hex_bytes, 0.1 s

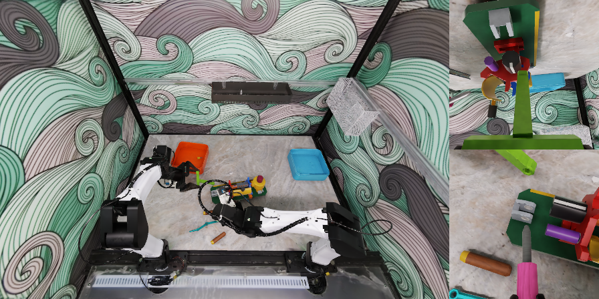R 5 763 328, -30 68 67, 89 -5 45, 13. L -118 718 434, 77 61 17, -12 -12 99, 77. Camera 887, 0 76 65, 100 -1 0

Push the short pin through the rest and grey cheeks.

7828008197BA839833FFF81F7D084582A8067B39EC
